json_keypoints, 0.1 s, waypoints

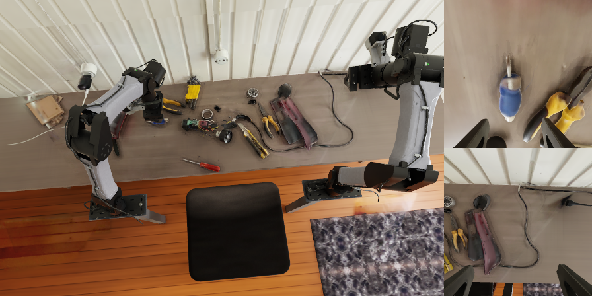R 278 -440 302, 48 1 -88, 2 -100 0, 92. L 340 238 57, 0 0 -100, 100 0 0, 58. Camera -148 14 1011, 32 -2 -95, -8 -100 -1
{"right": {"points": [221.0, -441.0, 407.5, 277.0, -384.0, 301.9, 279.8, -496.0, 302.3]}, "left": {"points": [339.7, 238.0, 176.8, 378.7, 238.5, 56.8, 300.6, 238.4, 56.8]}}

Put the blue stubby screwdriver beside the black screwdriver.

{"left": {"points": [338.5, 238.4, 176.9, 375.6, 239.0, 56.3, 298.0, 239.2, 57.4]}}
